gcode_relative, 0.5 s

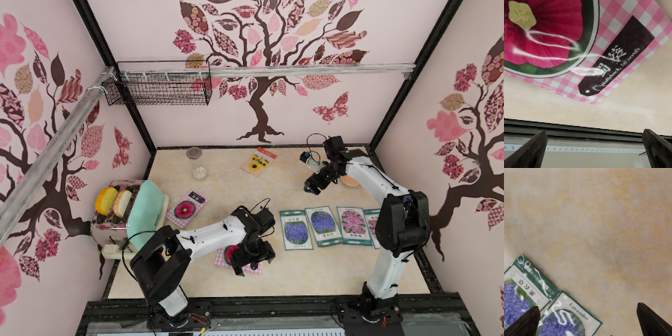R 429 -182 128, 29 31 -91, 74 -67 1, 93. L 129 56 58, -24 -18 -96, 38 -92 8, 94. Camera -119 67 888, 64 -1 -77, -2 -100 -1

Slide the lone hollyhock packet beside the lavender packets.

T1 G91 G1 X5.6 Y-8.1 Z-1.4 A-0.6 B0.5 C-0.1 S93.8
